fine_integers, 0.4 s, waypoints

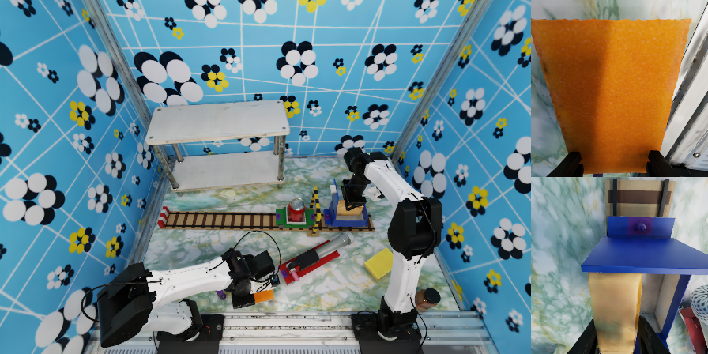R 393 -247 109, 1 2 -100, -100 1 -1, 39. L 89 141 43, 0 0 -100, -98 -20 0, 54. Camera -115 62 894, 64 1 -77, 0 -100 -1
39296,-24742,10917,-21929,22162,55,3915,8905,14098,4330,-24359,19798,-4,5410

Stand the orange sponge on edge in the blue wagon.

38271,-24904,12121,-22492,22037,516,3940,13248,11890,10874,-21166,20711,-3487,4344
